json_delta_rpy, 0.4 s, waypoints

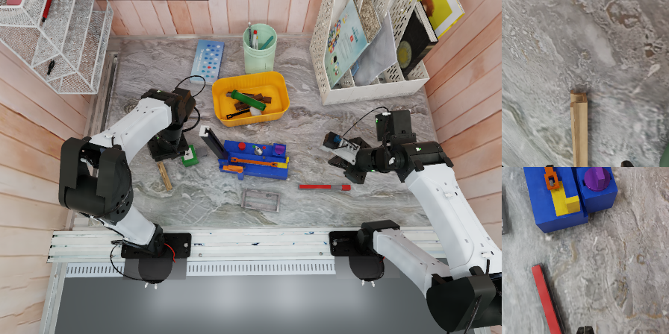R 208 -199 127, 22 53 -82, 92 -39 0, 0. L 252 283 60, -17 36 -92, 37 -84 -40, 38. Camera -18 20 808, 30 1 -95, -1 -100 -1

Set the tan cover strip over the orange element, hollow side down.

{"right": {"position": {"x": -0.2, "y": 0.0, "z": -0.2}}, "left": {"position": {"x": 0.0, "y": 10.4, "z": -13.5}, "rotation": {"roll": 1.7, "pitch": -0.7, "yaw": 0.0}}}
